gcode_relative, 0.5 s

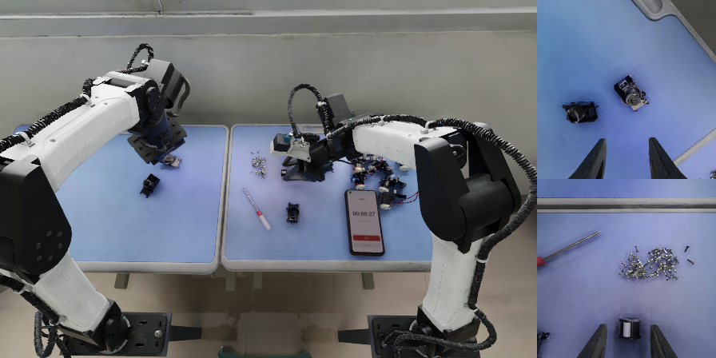R 368 -42 18, -3 69 -72, 100 1 -3, 37. L 376 247 91, 18 18 -97, 70 -71 0, 37. Camera 2 -1 703, 45 1 -89, 1 -100 0

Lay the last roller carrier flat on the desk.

T1 G91 G1 X0.1 Y-0.2 Z-1.5 A0.0 B0.0 C0.0 S36.4
T2 G91 G1 X0.0 Y0.0 Z0.0 A0.0 B0.0 C0.0 S37.1
